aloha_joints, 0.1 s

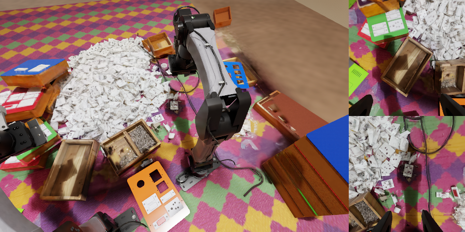R joints -20 87 102 -83 -1 3, 300 -297 271, 36 -9 -93, -37 -93 -5, 42. L joints 12 77 98 -84 6 10, 273 240 297, 45 1 -89, 1 -100 0, 92. Camera -108 3 707, 47 -32 -82, -55 -83 0
[0.206, 1.336, 1.712, -1.474, 0.098, 0.176, 1.00, -0.349, 1.513, 1.779, -1.453, -0.024, 0.046, 0.46]

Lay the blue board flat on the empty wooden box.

[0.206, 1.336, 1.712, -1.474, 0.098, 0.176, 1.00, -0.422, 1.598, 1.841, -1.422, 0.046, 0.230, 0.45]
